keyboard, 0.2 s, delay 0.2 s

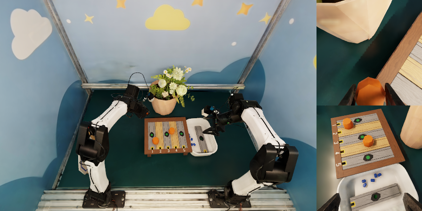R 263 683 439, -69 71 14, 20 1 98, 91. L -62 744 568, 45 81 38, 64 0 -77, 40. Camera 890, 1 77 64, 100 -2 0

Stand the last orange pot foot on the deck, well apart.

L> d14 f9 s13 e3 x40
